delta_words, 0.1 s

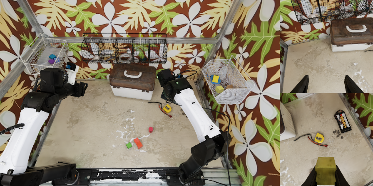R 186 621 458, 30 84 45, 88 -6 -47, 28. L -300 524 470, 17 57 81, 97 4 -23, 57. Camera 898, 0 78 62, 100 0 0

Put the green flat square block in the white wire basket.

R right 21 up 20 away 7 tipaway 3 cw 1 tipright 1 close 28 L right 17 down 29 near 16 tipnear 4 cw 3 tipleft 3 open 1
